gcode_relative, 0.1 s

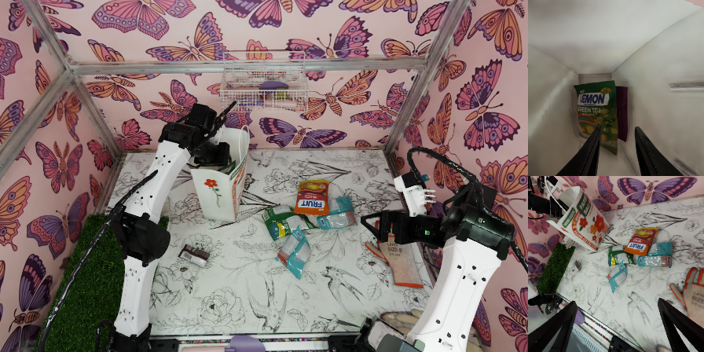R 223 -303 315, 59 52 -62, 30 -85 -42, 94. L 497 90 222, 41 -32 -85, -24 -94 24, 40. Camera -112 -30 898, 63 -1 -78, -2 -100 0

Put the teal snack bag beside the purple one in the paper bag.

T2 G91 G1 X-0.1 Y0.1 Z6.2 A0.1 B-1.2 C-0.4 S40.3
